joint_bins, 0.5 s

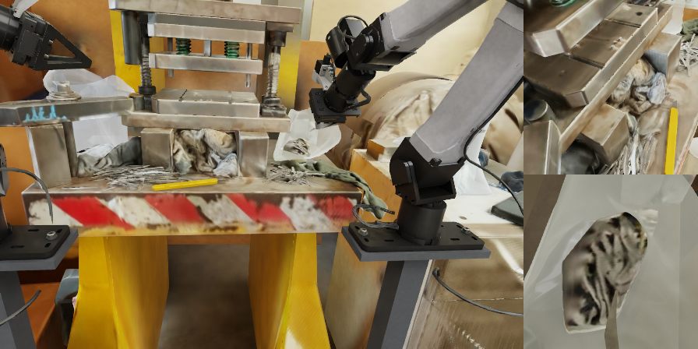R joints 16 65 35 -14 7 4, 313 -235 109, 71 10 -70, 16 -99 2, 5. L joints 21 38 44 -63 64 65, 175 221 232, 55 -75 -38, -83 -53 -16, 29. Camera -417 6 274, 92 -14 -37, -13 -99 6

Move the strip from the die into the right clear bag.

126 146 125 148 127 127 0 128 128 128 128 128 128 81
